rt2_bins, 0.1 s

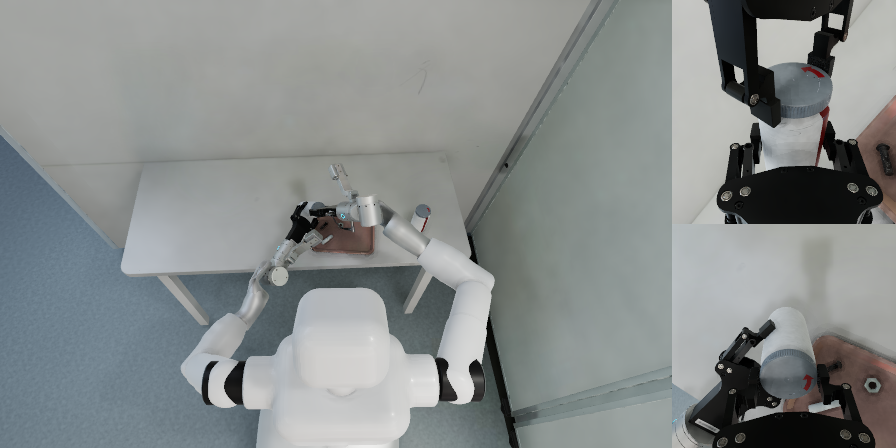R 564 48 149, 48 51 -71, 43 -84 -32, 51. L 588 83 106, 90 -44 4, -29 -67 -69, 52. Camera -147 31 1257, 51 -3 -86, -1 -100 2

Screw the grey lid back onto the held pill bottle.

0 128 128 128 127 127 129 219 128 127 127 128 128 127 211
